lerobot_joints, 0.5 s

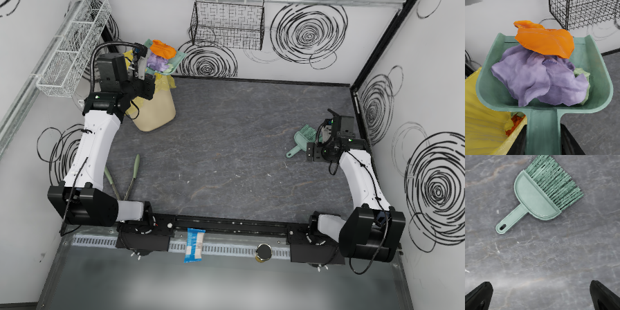R joints -3 66 49 -48 -1 -3, 265 -317 140, 42 0 -91, -1 -100 0, 92. L joints 1 73 79 -34 7 15, 393 287 356, 87 -12 -47, -23 -96 -16, 26. Camera -198 -13 945, 48 2 -88, 6 -100 1
{"right_j1.pos": -3.4, "right_j2.pos": 65.6, "right_j3.pos": 48.7, "right_j4.pos": -48.1, "right_j5.pos": -1.1, "right_j6.pos": -2.8, "right_grip.pos": 98, "left_j1.pos": 0.7, "left_j2.pos": 73.4, "left_j3.pos": 78.6, "left_j4.pos": -33.9, "left_j5.pos": 7.0, "left_j6.pos": 15.0, "left_grip.pos": 28}

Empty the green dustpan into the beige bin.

{"right_j1.pos": -3.4, "right_j2.pos": 65.6, "right_j3.pos": 48.7, "right_j4.pos": -48.1, "right_j5.pos": -1.1, "right_j6.pos": -2.8, "right_grip.pos": 99, "left_j1.pos": 9.8, "left_j2.pos": 84.4, "left_j3.pos": 92.0, "left_j4.pos": -39.5, "left_j5.pos": -9.5, "left_j6.pos": 28.3, "left_grip.pos": 0}
